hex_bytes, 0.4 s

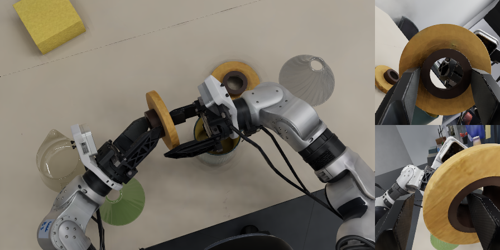R -33 740 182, -94 -4 -33, -33 32 89, 51. L -59 749 207, 69 -21 69, 33 -76 -56, 48. Camera 925, 0 96 27, 100 0 0

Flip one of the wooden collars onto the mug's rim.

7FC8027FF7F77FE802FFF7FA8068057F67F87FEF2E
